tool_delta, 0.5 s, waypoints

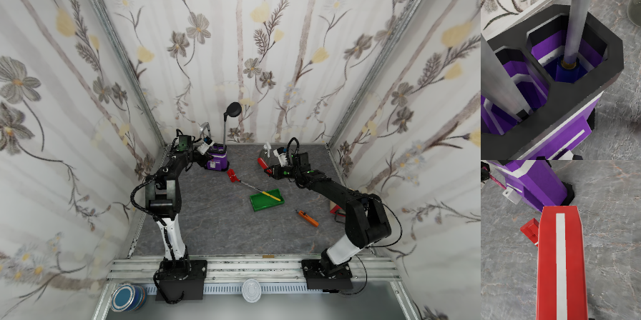R 148 719 518, -72 52 47, 70 49 52, 27. L -157 748 630, 57 63 52, 67 1 -74, 15. Camera 897, 1 78 63, 100 -1 0

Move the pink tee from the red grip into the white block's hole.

R502498498501502499473 L494502501499499499485
